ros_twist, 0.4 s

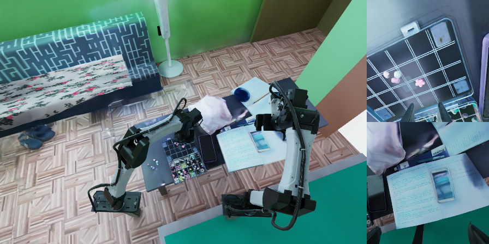R 277 -349 310, 47 1 -88, 2 -100 0, 92. L 305 -4 61, 3 -4 -100, -4 -100 4, 23. Camera -142 -20 993, 52 2 -85, 3 -100 -1

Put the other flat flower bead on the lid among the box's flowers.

right_twist: {linear: {x: 0.000, y: 0.000, z: 0.000}, angular: {x: 0.00, y: 0.00, z: 0.00}}
right_gripper: {position: 0.092}
left_twist: {linear: {x: 0.001, y: 0.000, z: -0.017}, angular: {x: 0.00, y: 0.00, z: 0.01}}
left_gripper: {position: 0.024}
